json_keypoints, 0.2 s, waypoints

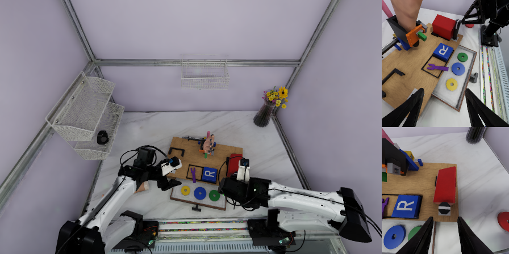R 185 -164 137, 71 -13 -70, -18 -98 1, 41. L 198 121 145, 17 -78 -60, -97 -25 6, 75. Camera -119 71 883, 63 -2 -77, -2 -100 1
{"right": {"points": [100.6, -147.6, 220.1, 190.7, -133.6, 136.2, 179.8, -194.0, 136.9]}, "left": {"points": [177.7, 214.7, 216.6, 152.0, 109.0, 147.2, 243.7, 132.8, 141.9]}}

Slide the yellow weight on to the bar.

{"right": {"points": [111.7, -186.8, 263.5, 201.9, -162.8, 181.9, 197.9, -224.8, 183.0]}, "left": {"points": [163.8, 204.0, 212.0, 158.0, 97.3, 140.0, 243.0, 137.0, 135.5]}}
